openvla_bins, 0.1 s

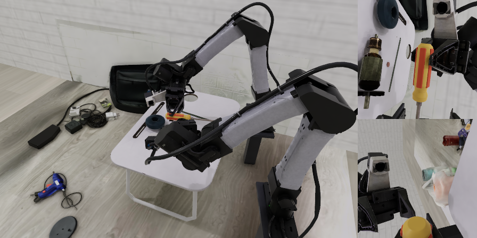R -25 -12 882, -15 80 -58, 4 59 81, 23. L 9 33 800, -14 -36 92, -5 -93 -37, 56. Camera 679, 0 -79 -61

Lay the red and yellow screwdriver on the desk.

128 128 128 128 128 128 0 128 128 128 129 128 129 151
